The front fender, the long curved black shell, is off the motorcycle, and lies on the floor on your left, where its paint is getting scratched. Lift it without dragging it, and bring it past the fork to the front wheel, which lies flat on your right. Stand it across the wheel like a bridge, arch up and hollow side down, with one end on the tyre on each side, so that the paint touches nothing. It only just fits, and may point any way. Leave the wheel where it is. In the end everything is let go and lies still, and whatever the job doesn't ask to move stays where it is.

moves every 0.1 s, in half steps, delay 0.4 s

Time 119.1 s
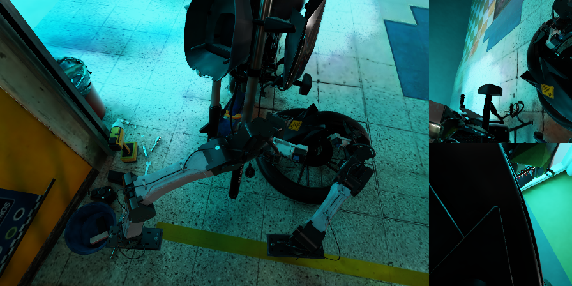C561 R647738412464479591545411497052 L553648345578534553497586449092

R509526495504502507490
R509526495502502508490
R507520496503504510490
R508514498502504508490
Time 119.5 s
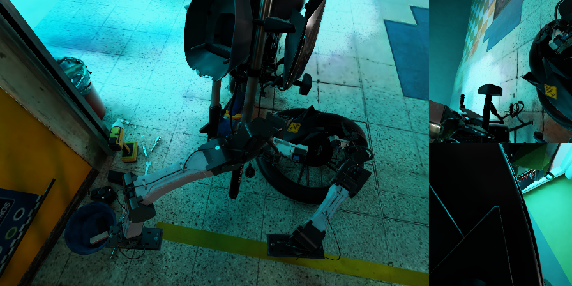C561 R646741412462477590546411497052 L553648345578534553497586449092

R507510501502506508490
R507508501502506508490
R509508500502506508490
R509508500502508508490
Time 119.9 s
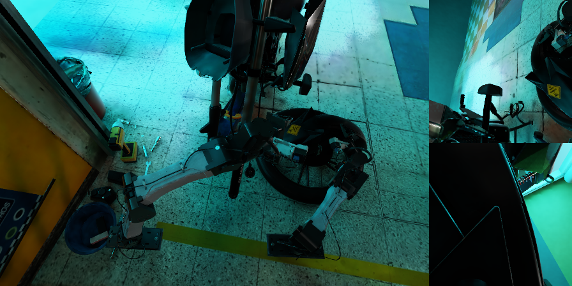C561 R646743411461476589546411497052 L553648345578534553497586449092

R509510500502508508490
R509512500500508509490
R509512500500508509490
R509518500500508509490
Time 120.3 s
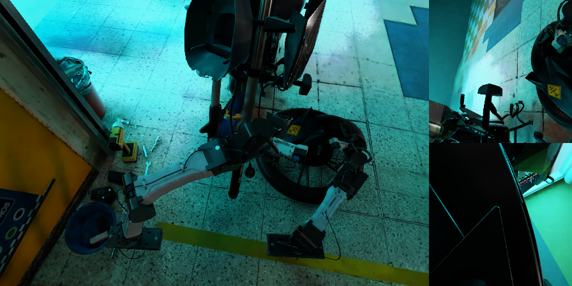C561 R646743411460476589546411497052 L553648345578534553497586449092

R511522499501508511490
R511526499503508510490
R511530496501508511490
R511530496501510511490
R512524498503510510490
R512520498505510509490
R512524498505510509490
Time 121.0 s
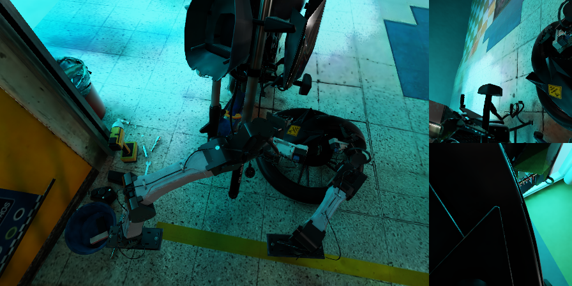C561 R646744411460476588546411497052 L553648345578534553497586449092

R512524498505510509490
R510526497505510509490
R510530497502510508490
R507534496500512509490
